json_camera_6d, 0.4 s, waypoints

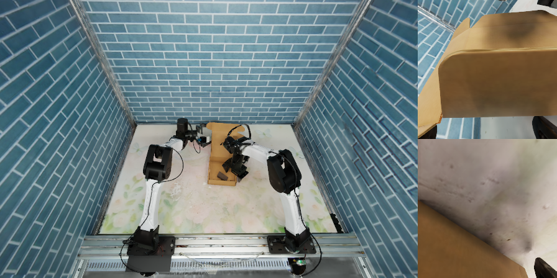R 138 205 960, -7 75 66, 71 49 -49, 85. L 16 -28 1014, 97 -7 25, 0 97 24, 92. Camera 888, 1 -64 -77
{"right": {"position": [0.138, 0.205, 0.960], "rotation": [0.696, -0.435, 0.572, 0.715, 0.495, -0.494], "gripper": 0.085}, "left": {"position": [0.016, -0.028, 1.014], "rotation": [0.261, 0.234, -0.937, 0.002, 0.970, 0.243], "gripper": 0.092}}

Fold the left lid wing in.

{"right": {"position": [0.140, 0.212, 0.962], "rotation": [0.691, -0.438, 0.574, 0.721, 0.470, -0.509], "gripper": 0.086}, "left": {"position": [0.016, -0.036, 1.002], "rotation": [0.255, 0.306, -0.917, 0.004, 0.948, 0.318], "gripper": 0.092}}
